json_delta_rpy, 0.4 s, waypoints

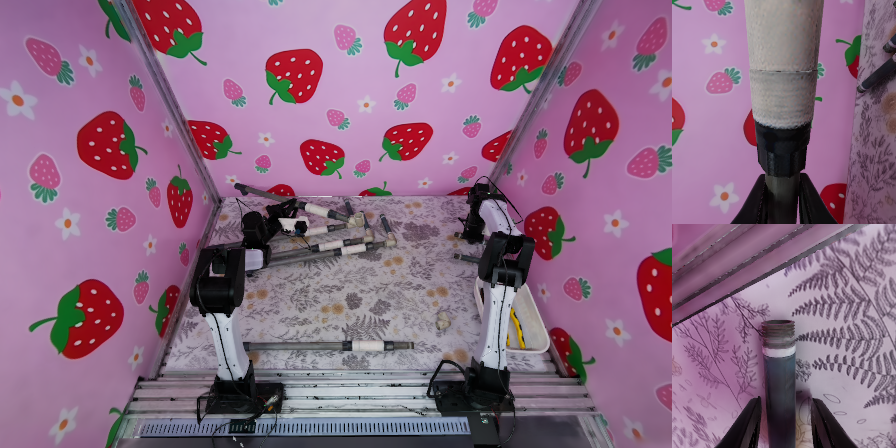R 514 -458 25, 15 -26 -95, -89 39 -25, 38. L 545 197 190, 82 -57 2, -10 -18 -98, 21. Camera -133 45 894, 64 1 -77, -1 -100 -2

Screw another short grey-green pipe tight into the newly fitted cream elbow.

{"right": {"position": {"x": 4.6, "y": -0.2, "z": -20.2}, "rotation": {"roll": 0.9, "pitch": -0.7, "yaw": 1.5}, "grip": 0.40}, "left": {"position": {"x": -0.3, "y": 0.0, "z": 0.6}, "grip": 0.00}}
